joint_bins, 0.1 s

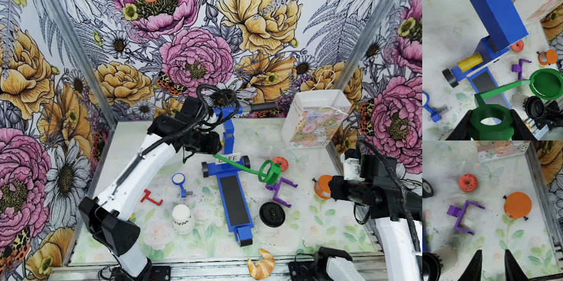R joints -12 48 63 -68 -3 -1, 210 -341 238, 59 -7 -80, -16 -99 -3, 26. L joints -32 97 109 -66 13 -19, 335 49 290, 36 -49 -79, -38 -85 36, 43. Camera -109 72 860, 64 -2 -77, -3 -100 0

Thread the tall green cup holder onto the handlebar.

129 127 128 128 129 129 72 132 131 136 120 125 145 81
